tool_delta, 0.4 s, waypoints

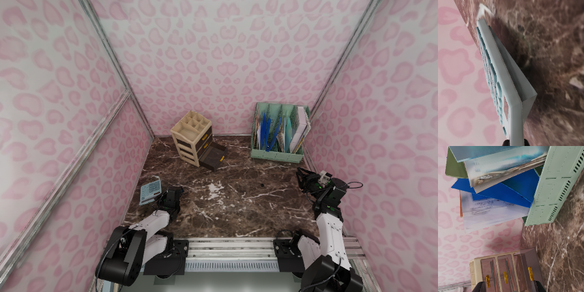R 385 688 389, -26 26 93, 6 97 -25, 34. L -355 842 325, -70 50 51, 27 84 -47, 8. Camera 898, -2 77 63, 100 2 0

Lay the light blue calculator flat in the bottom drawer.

R501496500501500500501 L523456442507506504492
